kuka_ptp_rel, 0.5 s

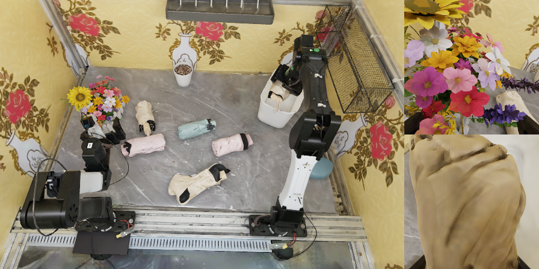R joints -5 123 128 -74 -4 26, 487 -335 200, 37 3 -93, -47 -86 -22, 70. L joints 3 72 5 61 -7 -12, 322 341 144, 98 17 -11, 19 -96 20, 91. Camera -191 -14 927, 52 -1 -85, 2 -100 3

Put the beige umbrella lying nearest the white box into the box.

R: PTP_REL {A1 -1.30, A2 7.31, A3 4.30, A4 7.96, A5 -0.01, A6 -0.78}
R: GRIP(29.0)
